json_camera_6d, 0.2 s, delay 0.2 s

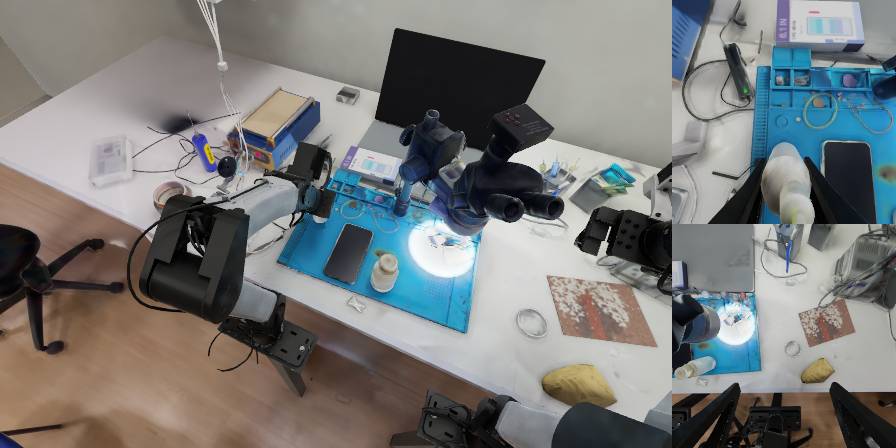R 426 44 474, 17 19 97, 90 37 -23, 95. L -41 -54 798, 19 3 98, 94 28 -19, 40. Camera 719, 1 -58 -81
{"right": {"position": [0.426, 0.044, 0.474], "rotation": [0.401, -0.910, 0.106, 0.900, 0.369, -0.233], "gripper": 0.095}, "left": {"position": [-0.041, -0.054, 0.798], "rotation": [0.277, -0.961, -0.021, 0.943, 0.276, -0.187], "gripper": 0.040}}

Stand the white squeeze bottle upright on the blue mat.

{"right": {"position": [0.426, 0.044, 0.474], "rotation": [0.401, -0.910, 0.106, 0.900, 0.369, -0.233], "gripper": 0.095}, "left": {"position": [-0.037, -0.047, 0.817], "rotation": [0.282, -0.959, -0.033, 0.941, 0.284, -0.184], "gripper": 0.000}}
